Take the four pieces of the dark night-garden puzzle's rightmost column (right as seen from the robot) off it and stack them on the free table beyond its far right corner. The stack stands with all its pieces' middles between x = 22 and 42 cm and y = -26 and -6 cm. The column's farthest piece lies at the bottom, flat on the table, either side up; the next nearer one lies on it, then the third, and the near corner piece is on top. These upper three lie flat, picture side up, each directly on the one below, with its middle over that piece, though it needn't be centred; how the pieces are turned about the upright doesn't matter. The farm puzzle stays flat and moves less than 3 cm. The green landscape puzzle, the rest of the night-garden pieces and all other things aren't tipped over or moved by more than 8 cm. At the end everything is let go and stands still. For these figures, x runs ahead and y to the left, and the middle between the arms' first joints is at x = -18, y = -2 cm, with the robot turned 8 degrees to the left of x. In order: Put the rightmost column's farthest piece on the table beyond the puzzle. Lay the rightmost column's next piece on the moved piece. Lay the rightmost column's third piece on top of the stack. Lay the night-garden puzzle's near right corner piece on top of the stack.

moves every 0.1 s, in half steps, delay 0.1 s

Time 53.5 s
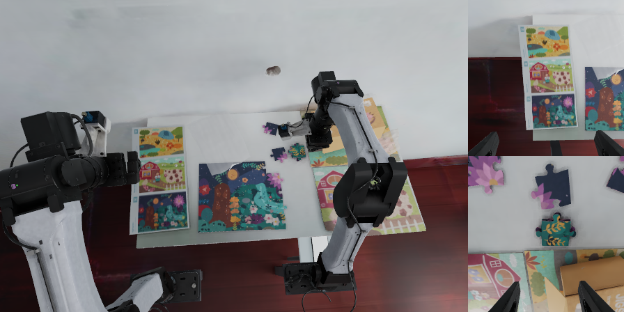C567 R562681336503600499497501600058 L430636298494588546600504505095

hold
hold
hold
hold
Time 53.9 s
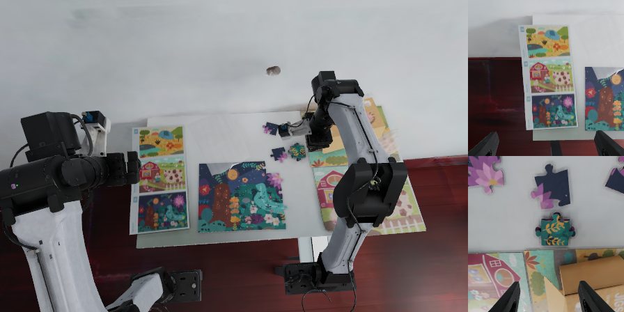C567 R562681336503600500497500600058 L430636298494588546600504505095

hold
hold
hold
hold
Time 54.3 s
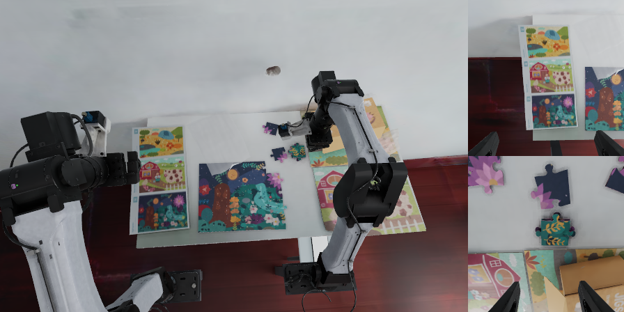C567 R562681336503600500497500600058 L430636298494588546600504505095

done
